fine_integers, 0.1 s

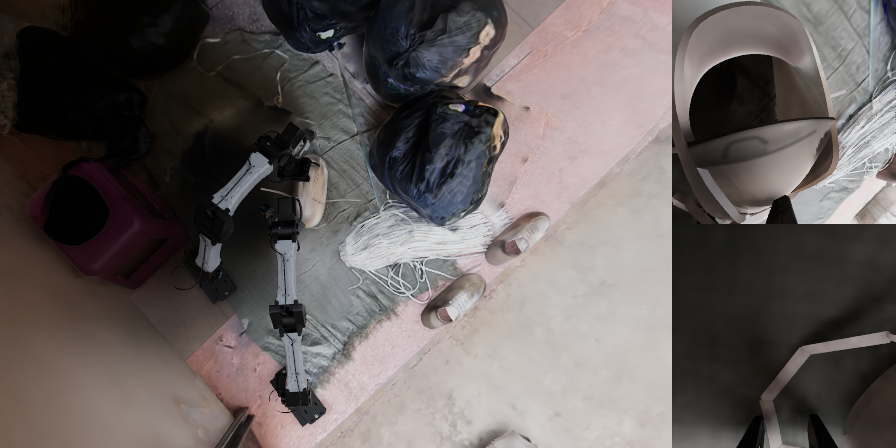R 294 208 18, -2 14 -99, 99 16 1, 28. L 443 285 138, 23 -43 -87, 64 -61 47, 0. Camera 329 -10 1489, 7 9 -99, 79 -61 0
29404,20753,1770,-19611,-23161,-1486,2760,44335,28546,13814,24455,9873,678,0

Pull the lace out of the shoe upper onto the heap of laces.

28988,20306,1074,-19588,-23293,-1077,2368,44031,28729,13132,24613,9888,770,0
